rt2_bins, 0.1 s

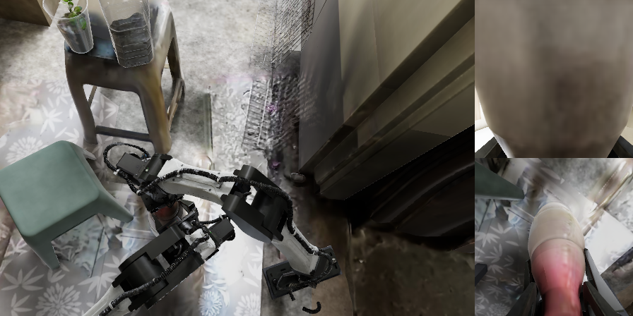R 299 11 307, 3 -2 -100, 19 -98 2, 46. L 286 7 244, 85 37 -37, -39 92 3, 83. Camera 44 26 1244, 32 -25 -91, -30 -94 16

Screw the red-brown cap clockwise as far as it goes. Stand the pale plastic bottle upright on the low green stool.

0 130 129 129 128 128 133 75 128 128 128 128 128 128 143
